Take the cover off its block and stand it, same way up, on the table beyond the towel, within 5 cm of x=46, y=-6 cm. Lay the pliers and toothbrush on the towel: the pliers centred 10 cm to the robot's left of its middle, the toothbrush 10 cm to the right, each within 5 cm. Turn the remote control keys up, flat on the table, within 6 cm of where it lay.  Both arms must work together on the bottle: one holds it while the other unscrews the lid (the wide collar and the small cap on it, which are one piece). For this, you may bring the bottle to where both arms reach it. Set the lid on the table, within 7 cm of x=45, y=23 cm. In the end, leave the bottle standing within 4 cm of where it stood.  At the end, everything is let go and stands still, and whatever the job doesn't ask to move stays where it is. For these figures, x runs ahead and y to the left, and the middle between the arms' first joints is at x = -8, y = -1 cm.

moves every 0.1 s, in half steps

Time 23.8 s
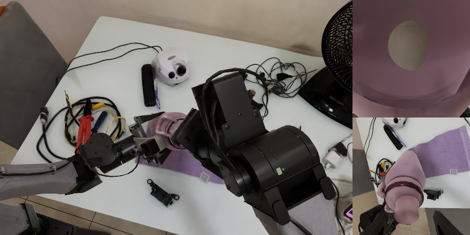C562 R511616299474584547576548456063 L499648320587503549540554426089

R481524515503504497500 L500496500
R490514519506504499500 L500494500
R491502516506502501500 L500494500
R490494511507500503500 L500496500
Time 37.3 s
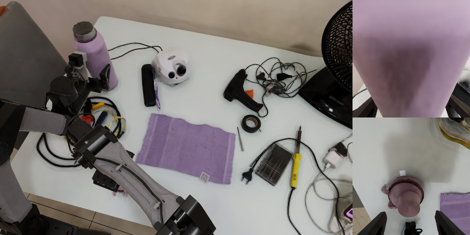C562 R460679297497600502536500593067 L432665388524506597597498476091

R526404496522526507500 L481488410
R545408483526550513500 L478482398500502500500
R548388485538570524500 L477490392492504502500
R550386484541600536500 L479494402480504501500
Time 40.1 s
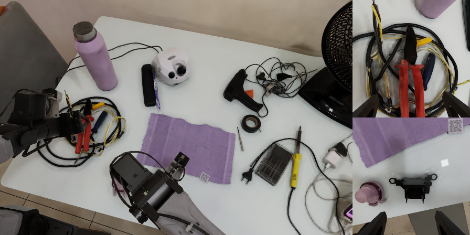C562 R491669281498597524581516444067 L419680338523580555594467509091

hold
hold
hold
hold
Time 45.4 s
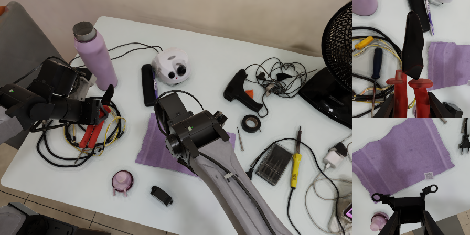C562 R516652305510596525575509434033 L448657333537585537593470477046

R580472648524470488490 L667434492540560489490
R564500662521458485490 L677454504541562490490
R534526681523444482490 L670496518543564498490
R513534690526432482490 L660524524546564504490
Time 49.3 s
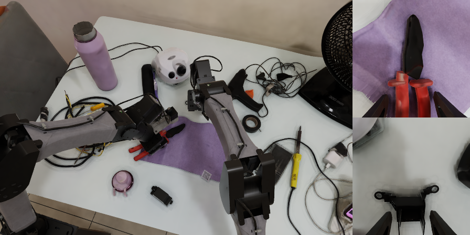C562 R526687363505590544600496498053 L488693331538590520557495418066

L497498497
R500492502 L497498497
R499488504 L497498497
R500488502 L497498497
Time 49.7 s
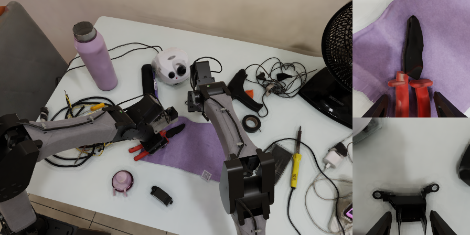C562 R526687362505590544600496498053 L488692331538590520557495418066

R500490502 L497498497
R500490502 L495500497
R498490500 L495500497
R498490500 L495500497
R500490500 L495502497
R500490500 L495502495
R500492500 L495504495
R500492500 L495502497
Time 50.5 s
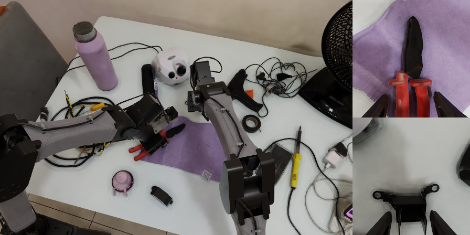C562 R526687362505590544600496498053 L488692331538590520557495418066

R500492500 L497502497
R500490500
R500490502
R500490502
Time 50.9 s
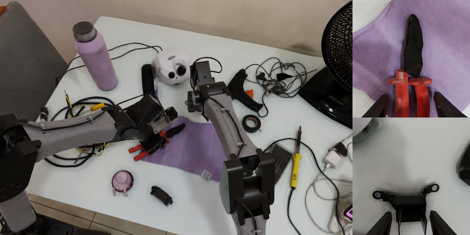C562 R526687362505590544600496498053 L488692330537591520557495418066

R500492502
R498494500
R500496500
hold
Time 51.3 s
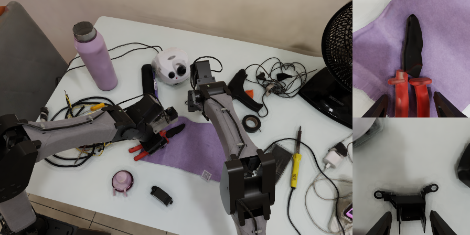C562 R526686362505589545600496498053 L488692330537591520557495418066

hold
hold
hold
L498484500
L498466500
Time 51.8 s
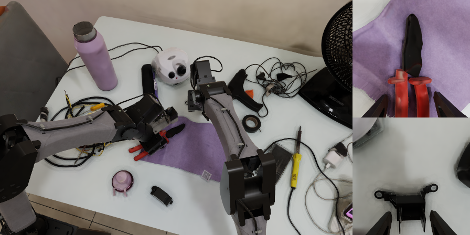C562 R526686362505589545600496498053 L487692330537591520557495418066

R500484498 L488436493500500502500
R500466498 L478412487499500504500
R499436494 L468402468509500496500
R500408490500500498500 L462406453518500490500
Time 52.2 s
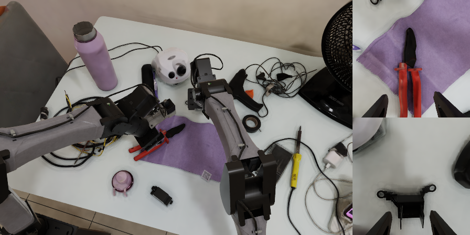C562 R526682363504589546600496498053 L486676328541588523556496418066

R472394496514496497500 L438442418520500487500
R449398500526494498500 L421480397516500488500
R401438496528486498500 L410522387510500489500
R365472501532482497500 L415538390507500486500
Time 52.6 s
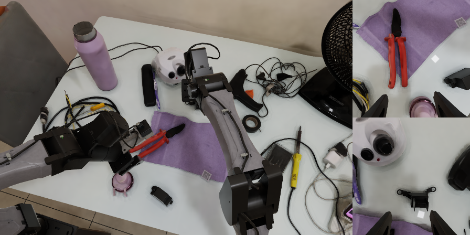C562 R517667362500583556600498503053 L471671308546584528552500415066

R347526505526480498500 L432542411505498486500
R351566504520482497500 L447538430503498487500
R384576503514488497500 L473524463504496489500
R409586507510492498500 L485520481504494489500
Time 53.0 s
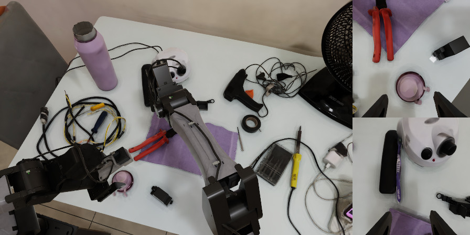C562 R492670359490577563598498517053 L461675295551582527549499413066

R443588509 L498514499503494493500
R465592510499500494500 L503514505501494496500
R486580509496504493500 L507510511501494496500
R496566507496504493500 L507510511501494496500
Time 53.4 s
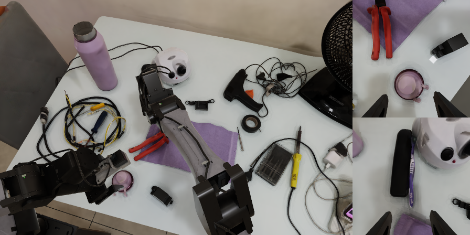C562 R486674360488575565598498520053 L460675294551581528549499413066

R497560507496506493500 L507510511501494496500
R497560507496506493500 L507510511501494496500
R499560504496506493500 L506510509500494498500
R499560504496504493500 L506506507
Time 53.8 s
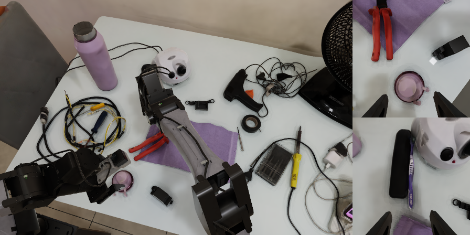C562 R486676360489575565598498519053 L461676294552580529551498414066

R499554502497504495500 L503506505
R498538500 L500504502
R500518500
hold
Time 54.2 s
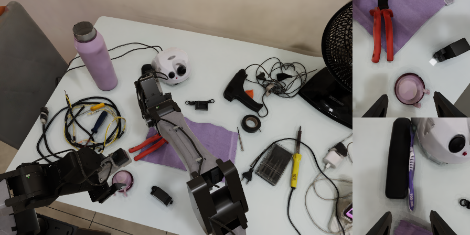C562 R486682360492576564598496518053 L461676295552580529552498414066

L498504499
L498504499
hold
hold
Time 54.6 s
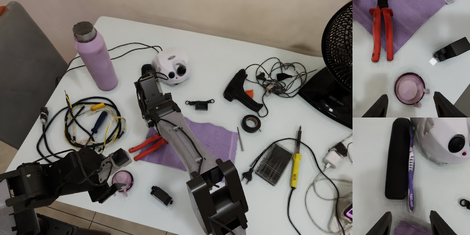C562 R486682360492576564598496517053 L461677295552580529552498414066

hold
hold
R502498500498498500472 L498514500497500505495
R500498500498498500472 L496528501494500510500
R503514503498500499485 L496544501491500516500
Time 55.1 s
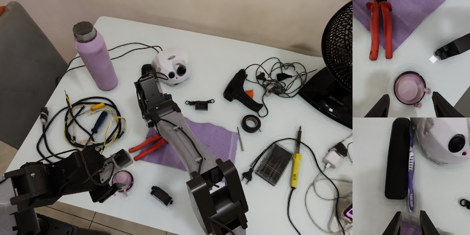C562 R486682360492576564598496517026 L461680295549583527552498414062

R506532509496502499500 L500548502490502519500
R504552516 L505542505490502517500
R504566524495504497500 L508530506493502512500
R501550529 L514512509495500505500
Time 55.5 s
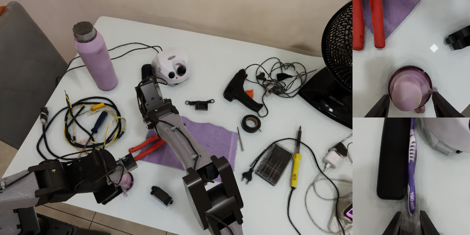C562 R486692360494579561598494518026 L459689294538590521552498415062

R499524529 L517498510498500500500
R500498525505502503500 L512496509
R502498518 L512496509
R504498516 L508498508
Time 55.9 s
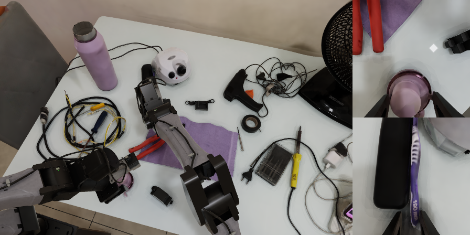C562 R485694362494579561598494517026 L461689294538590521552498414062

R503498512 L506496507
R503498512 L503496505
R503498512 L503496505
R504498509 L503496505
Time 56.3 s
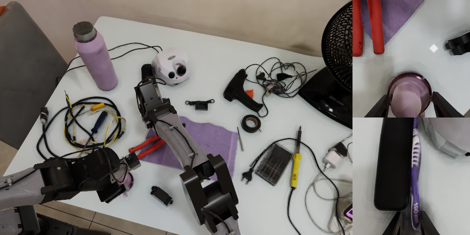C562 R485694363493578562598494517026 L461689295538590521552498415062

R505498505 L501496504
R505498503 L500496502
R505498503
R505498503
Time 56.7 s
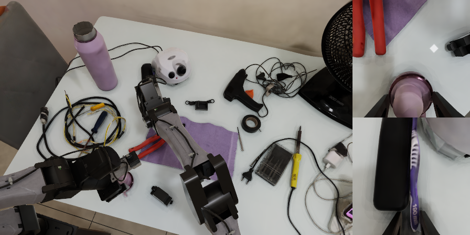C562 R485694364494578562598495517026 L461689295538590521552498415062

hold
hold
hold
R499500496
R497500497 L498500499
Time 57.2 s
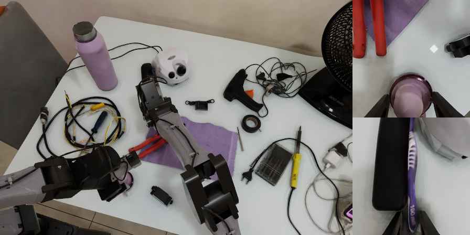C562 R486694364494578562598495517026 L461689295538590522552498415062

R499500496
R499500496
R499500496
R499500496
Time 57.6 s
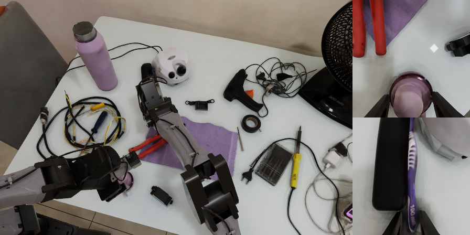C562 R486694364494578562598495517026 L461689295538590521552498415062

R499500496498500500474 L500500500500502500460
R497500497500500500474 L500500500500500500460
R498500499500500500491 L500500500500500500460
R498500499500500500491 L501500498500502500464
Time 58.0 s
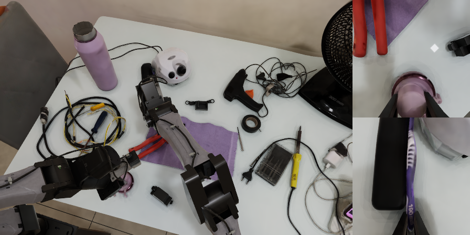C562 R486694364494578562598495517009 L461689296537590522552499415037

R498500499500500500491 L501500498500502500464
L501500498500500498464
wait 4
R503488493 L501482498
R503476485 L501464498
R506468474 L488420501499496504490
R508458465 L479382505498492509490
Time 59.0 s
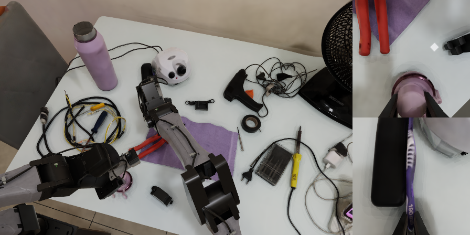C562 R486694362494579561599495516009 L461682296537591521552499415037

R509448461 L481354541504478501490
R506438464507502503491 L476352573510466498490
R506422454513502501491 L465374607512454497490
R506406445517500502491 L462388628514448499490
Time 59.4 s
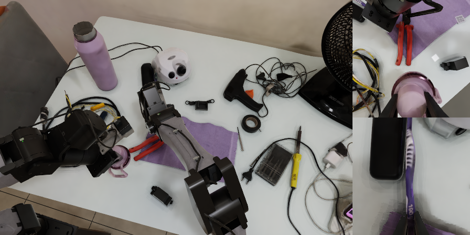C562 R489692353496582557598493517009 L461656309540586533564500423037

R517388424521502503491 L460416655515442501490
R526372410526504506491 L462434673516440500490
R553376399529512510491 L465468685512436499490
R571386399532522513491 L468492690510434498490
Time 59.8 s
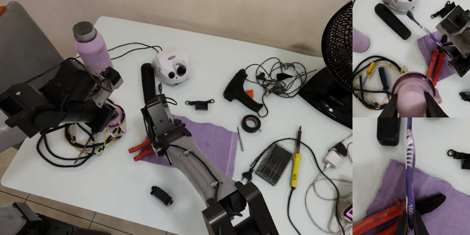C562 R496682334496582558598493516009 L456647335528584547584503445037

R592414403528532516491 L480534685505434495490
R606436401525540519492 L491558681506434490490
R618464399518546516491 L502580668505434486490
R627482394514552515492 L509588660507434484490
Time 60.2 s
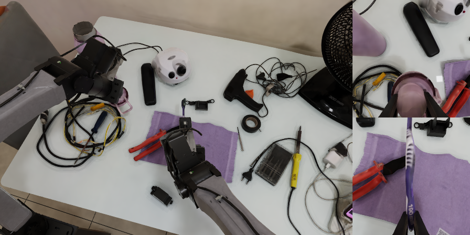C562 R512677312501580560600498500009 L455661359513587547596501472037

R621504402507552511491 L511582635505440485490
R612520406502548508492 L512576612503448485490
R579538434497536503492 L507550585505458486490
R557554452489526496492 L503530567510466489490
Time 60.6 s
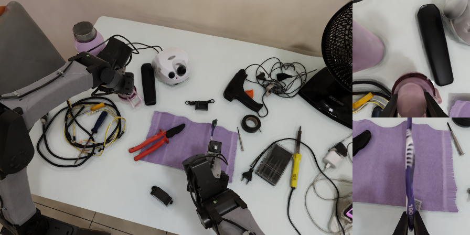C562 R526682298509582557598503480009 L457675371507589545600495493037

R533556476488516493492 L497508550511474493490
R524558488485512489492 L495496542513482495490
R522552491487508487492 L494494536512486497490
R519536495491506488492 L491496533512488499490
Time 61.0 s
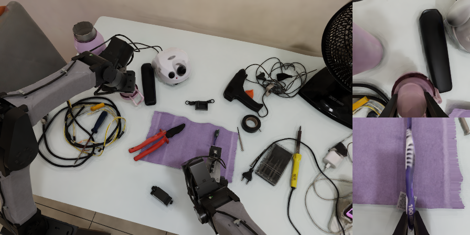C562 R528691296514587548597497477009 L458676373507589545600493497037

R516512500498506492492 L491496531510488500490
R515500505503506493492 L491496531510488500490
R516496507505506495492 L492498527508490500490
R516494507505504495492 L494500518506494501490
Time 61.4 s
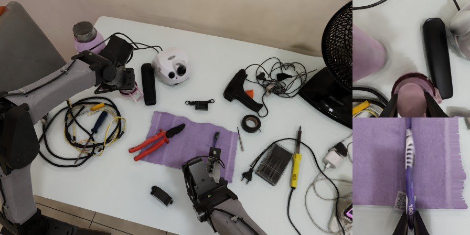C562 R528692295515587546597496476009 L457676376506587549600493501037

R516494507505504495492 L498500509
R515496505505504495492
R512496506505504495492
R509496504503502495492
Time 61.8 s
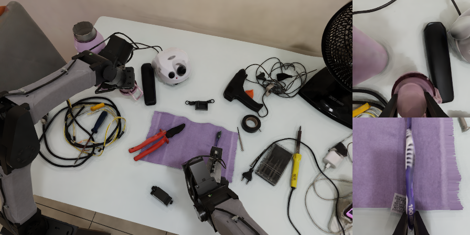C562 R530692296517587547597495475009 L457676377505586550600493502037

R505498503
hold
hold
hold
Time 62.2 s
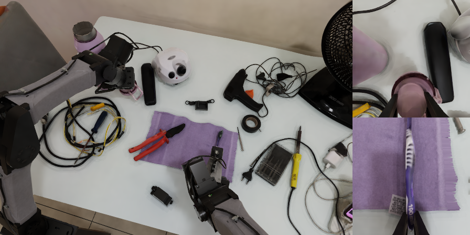C562 R530692296518586547596494474009 L457676377505586550600493502037

hold
R498500500500500502522 L497520497497502503490
R498500500500500500522 L495536495493502504490
R500500500500500500517 L495554495489500507490
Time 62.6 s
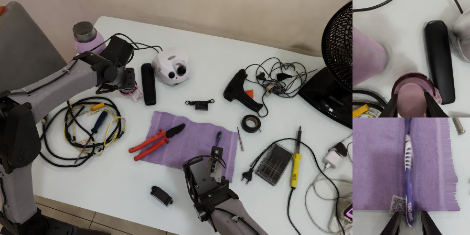C562 R530692296518586548596494474030 L457678377504587549600494502037

L495564495487500507490
L495554495489500507490
L495538497493500504490
L498516499
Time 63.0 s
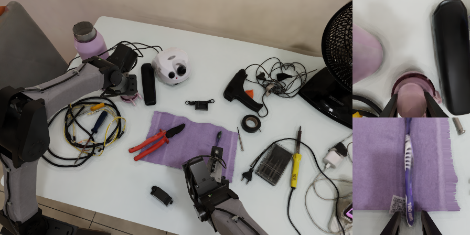C562 R530692296518586548596494474030 L456687376501590544600497503037

L498504500
hold
L498502499
L498502499
L498502499
L498502499
L498502499
hold
L498502499
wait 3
L500502498498502500522
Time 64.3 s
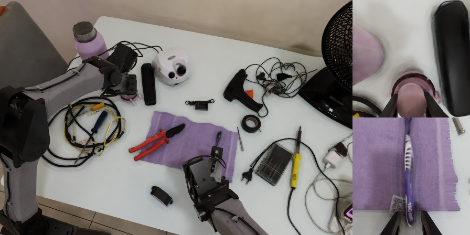C562 R530692296518586548596494474030 L456687377501590544600497503037

L500502498498502500522
L500502498498502500519
hold
L501502496
